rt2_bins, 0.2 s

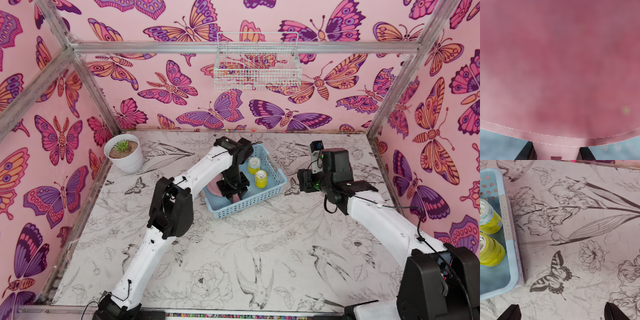R 412 -222 150, 70 14 -70, 19 -98 -1, 65. L 394 22 18, -14 -9 -99, 47 -88 1, 32. Camera -52 -13 815, 62 2 -79, 2 -100 -1

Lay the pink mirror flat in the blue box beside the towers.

0 128 128 128 128 128 128 74 128 127 128 126 132 127 255
